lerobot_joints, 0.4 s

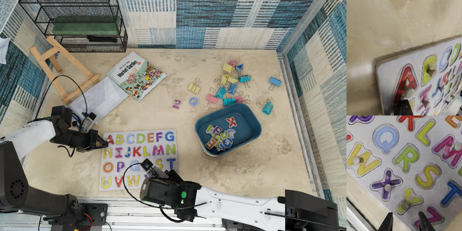R joints 78 87 47 -25 16 28, 114 14 54, 34 35 -87, 72 -69 1, 28. L joints 11 97 47 -45 39 9, 249 244 18, 3 -64 -77, 6 -77 64, 0. Camera 47 -41 791, 40 2 -92, 2 -100 -1
{"right_j1.pos": 77.9, "right_j2.pos": 86.9, "right_j3.pos": 47.2, "right_j4.pos": -24.5, "right_j5.pos": 16.1, "right_j6.pos": 27.7, "right_grip.pos": 30, "left_j1.pos": 10.5, "left_j2.pos": 96.8, "left_j3.pos": 46.5, "left_j4.pos": -45.2, "left_j5.pos": 38.6, "left_j6.pos": 8.9, "left_grip.pos": 0}

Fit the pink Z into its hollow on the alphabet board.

{"right_j1.pos": 75.9, "right_j2.pos": 86.6, "right_j3.pos": 49.7, "right_j4.pos": -27.6, "right_j5.pos": 17.0, "right_j6.pos": 30.0, "right_grip.pos": 31, "left_j1.pos": 10.3, "left_j2.pos": 97.9, "left_j3.pos": 45.8, "left_j4.pos": -44.5, "left_j5.pos": 35.3, "left_j6.pos": 8.6, "left_grip.pos": 0}
